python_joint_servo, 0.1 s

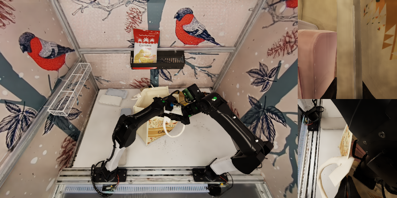R joints 34 84 98 -77 -30 -48, 219 -60 300, 4 64 -77, 100 -3 2, 4. L joints -48 124 114 -67 10 -12, 296 -66 116, 2 -26 -97, -61 -77 20, 31. Camera -124 58 887, 64 1 -77, 0 -100 -1
right.servo_j([0.597, 1.471, 1.717, -1.337, -0.519, -0.829])
right.gripper.move(0.004)
left.servo_j([-0.841, 2.166, 1.994, -1.168, 0.171, -0.207])
left.gripper.move(0.031)

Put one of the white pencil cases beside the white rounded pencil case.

right.gripper.move(0.000)
left.servo_j([-0.829, 2.132, 1.980, -1.176, 0.155, -0.211])
left.gripper.move(0.020)
